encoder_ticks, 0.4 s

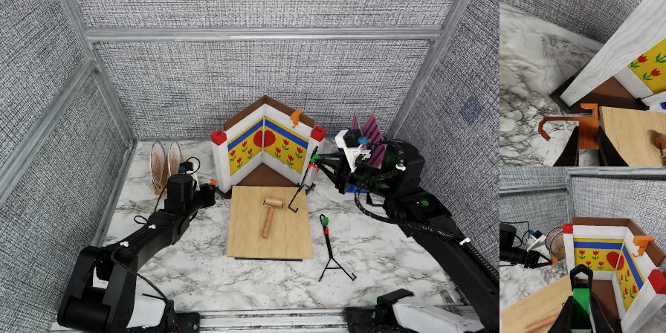R joints 16 60 56 -9 -34 -7, 307 -122 355, 63 76 -18, 77 -64 0, 16. L joints -13 78 35 11 10 -29, 375 187 146, 78 -36 -50, -9 -87 49, 17. Camera -151 66 873, 65 -1 -76, -2 -100 0
2231,2732,2687,1944,1663,1967,16,1900,2931,2452,2177,2164,1720,17

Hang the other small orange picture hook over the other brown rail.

2231,2731,2687,1944,1663,1967,0,1785,2905,2522,2223,1983,1429,2
